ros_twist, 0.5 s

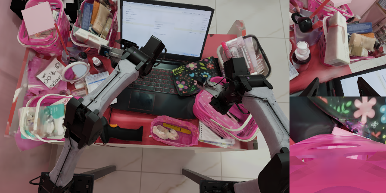R 330 -257 87, 4 9 -99, 77 -63 -3, 6. L 515 141 146, 59 67 -46, 79 -35 50, 65. Camera 125 -13 860, 28 4 -96, 4 -100 -3

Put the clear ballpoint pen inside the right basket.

right_twist: {linear: {x: -0.001, y: 0.001, z: 0.000}, angular: {x: 0.00, y: 0.00, z: 0.00}}
right_gripper: {position: 0.000}
left_twist: {linear: {x: 0.000, y: -0.001, z: -0.002}, angular: {x: 0.01, y: 0.00, z: -0.01}}
left_gripper: {position: 0.066}
